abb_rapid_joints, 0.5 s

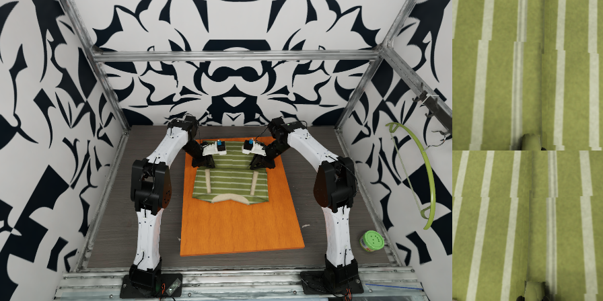R joints 18 129 114 -68 -39 -66, 410 -62 117, -10 63 -77, 99 -1 -13, 12. L joints -14 128 115 -72 34 75, 419 106 117, -6 -56 -83, -100 2 6, 11. Camera -125 68 897, 62 -2 -78, -2 -100 1
T_ROB_R: MoveAbsJ [17.8,128.5,114.3,-68.1,-38.6,-66.4], vmax, fine, tool0;
T_ROB_R: g_MoveTo 11.6;
T_ROB_L: MoveAbsJ [-14.2,128.0,115.5,-72.1,34.1,75.2], vmax, fine, tool0;
T_ROB_L: g_MoveTo 11.5;

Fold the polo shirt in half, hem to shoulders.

T_ROB_R: MoveAbsJ [18.9,118.3,105.1,-56.6,-32.6,-66.5], vmax, fine, tool0;
T_ROB_R: g_MoveTo 0.0;
T_ROB_L: MoveAbsJ [-14.4,120.3,110.7,-64.2,31.2,76.0], vmax, fine, tool0;
T_ROB_L: g_MoveTo 0.0;
